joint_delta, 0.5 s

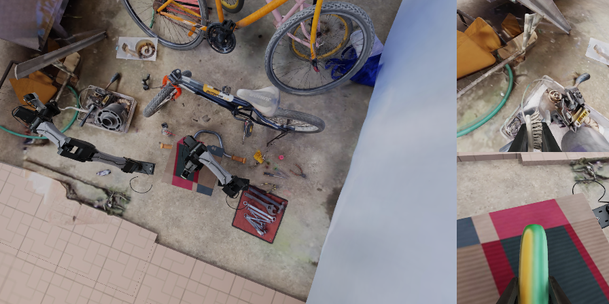R joints 54 88 82 -88 -43 -106, 49 -60 341, -60 36 -72, 40 91 12, 30. L joints 67 117 108 -35 33 18, 295 799 344, 73 34 -59, 51 -85 14, 14. Camera 99 -269 1445, 8 1 -100, 17 -99 1

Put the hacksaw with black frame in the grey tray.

R616592581484479424470 L509528521567527537486
